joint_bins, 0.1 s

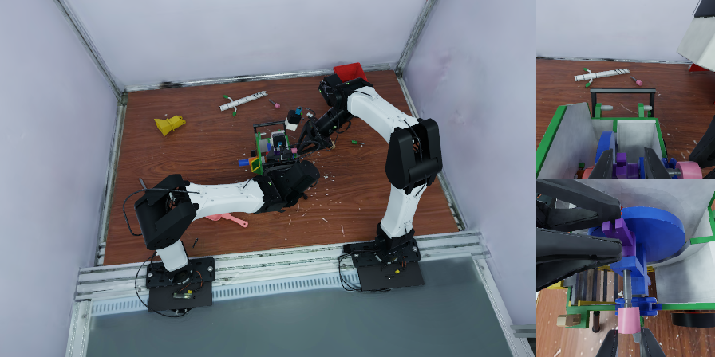R joints 18 106 88 -70 -45 -67, 297 -82 155, -20 68 -71, 97 2 -25, 14. L joints -69 98 61 -5 -66 -40, 282 -10 183, 96 3 -27, 4 -100 1, 21. Camera -199 45 936, 46 -2 -89, -9 -100 -2

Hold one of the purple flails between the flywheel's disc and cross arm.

130 128 128 130 128 131 32 128 128 128 128 128 128 62
